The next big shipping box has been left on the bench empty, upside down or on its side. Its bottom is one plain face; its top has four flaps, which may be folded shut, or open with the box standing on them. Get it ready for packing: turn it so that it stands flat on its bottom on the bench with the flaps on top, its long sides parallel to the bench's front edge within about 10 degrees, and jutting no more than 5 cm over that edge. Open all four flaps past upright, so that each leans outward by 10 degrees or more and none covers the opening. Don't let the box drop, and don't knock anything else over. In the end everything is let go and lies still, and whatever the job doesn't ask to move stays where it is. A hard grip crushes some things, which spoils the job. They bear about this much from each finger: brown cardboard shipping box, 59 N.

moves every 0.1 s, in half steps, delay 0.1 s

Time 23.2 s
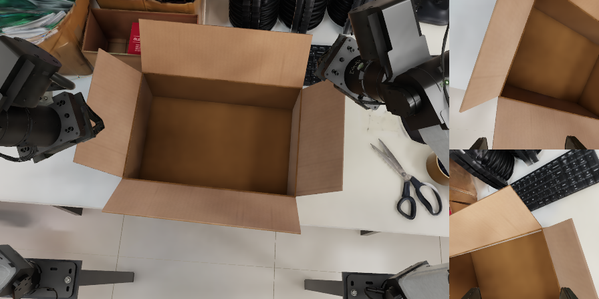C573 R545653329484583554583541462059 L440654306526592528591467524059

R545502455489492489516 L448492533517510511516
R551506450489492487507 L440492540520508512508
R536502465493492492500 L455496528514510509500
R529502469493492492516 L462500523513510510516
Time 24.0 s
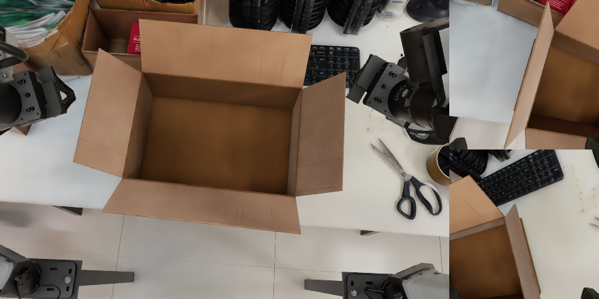C573 R559651318491586550588530464089 L427651316521590539594471517090

R511508485492494497500 L484506508504506505500
R508510486493496498500 L485506506504506505500
R506510487493496498500 L488506507503504503500
R508510486493496498500 L488506507503504503500
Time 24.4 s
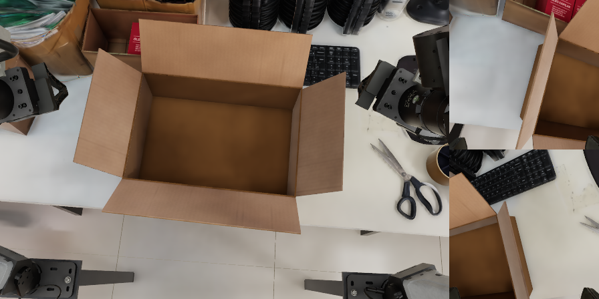C573 R561651315492587549589528464089 L424651318520589542595472515090

R508508486493496498500 L488506507
R503510490493496498500 L493506503
R498510494494496500500 L498506501
R495512498492498501500 L504506499
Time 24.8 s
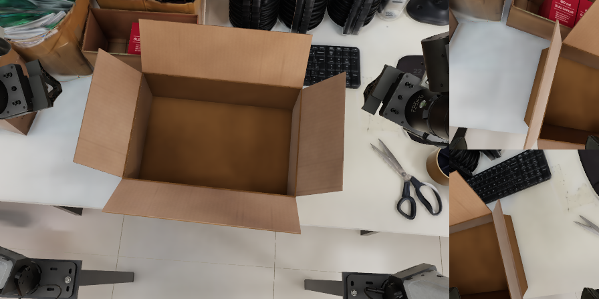C573 R563650314493587549590527465089 L422651319518589542595473514090

R495512498492498501500 L504506499
R495512498492498501500 L504506499
R494510500494498502500 L503506497
R494510502 L503506497
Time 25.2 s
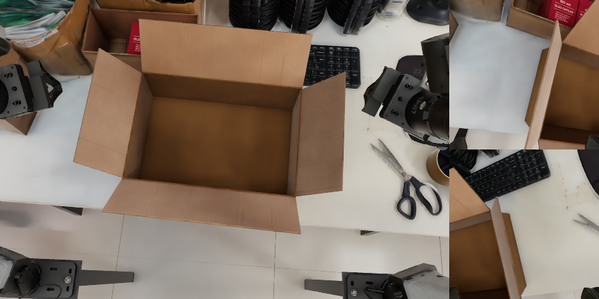C573 R563651313493587548590527465089 L422651319518589542596474514090

R495508504
R497508503
R497508503
R499506503
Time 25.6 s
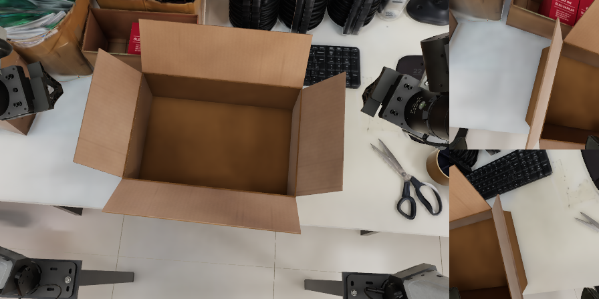C573 R562651313492588547590527465089 L422652318519589542596474513090

hold
hold
hold
hold
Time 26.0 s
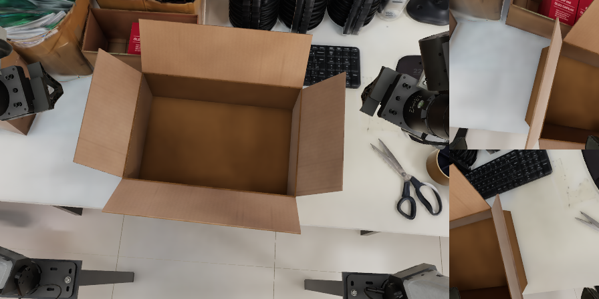C573 R562651314492588547590527465089 L422652318519589542595473513090

hold
hold
hold
hold
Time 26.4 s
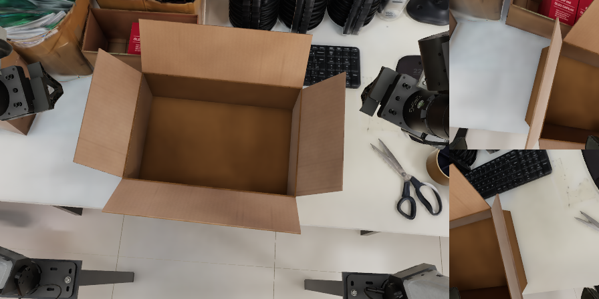C573 R562652314492588547590527465089 L422652318519589542595473513090

hold
hold
hold
hold
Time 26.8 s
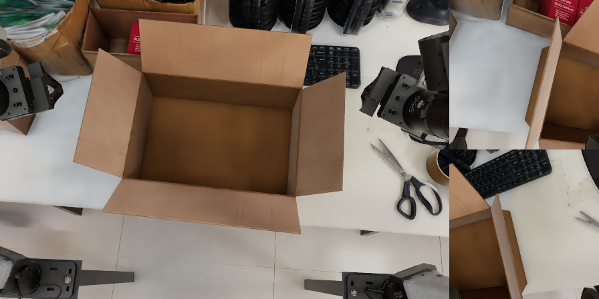C573 R562652314492588547590527465089 L422652318519589542595473513090

done
